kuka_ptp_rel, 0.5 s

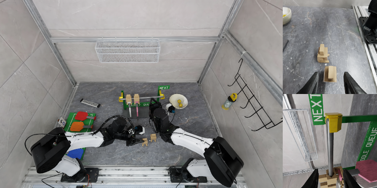R joints 41 75 34 30 29 97, 357 -109 223, 97 18 -17, -17 -1 -99, 43. L joints -50 87 34 17 30 20, 183 -44 104, 7 -86 -50, -100 -8 0, 44. Camera -128 -44 890, 64 0 -77, 0 -100 0

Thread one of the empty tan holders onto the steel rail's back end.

R: PTP_REL {A1 -0.76, A2 2.74, A3 1.90, A4 0.90, A5 -0.75, A6 -0.16}
R: GRIP(44.4)
L: PTP_REL {A1 -0.42, A2 3.23, A3 0.84, A4 1.95, A5 0.25, A6 0.60}
L: GRIP(43.9)
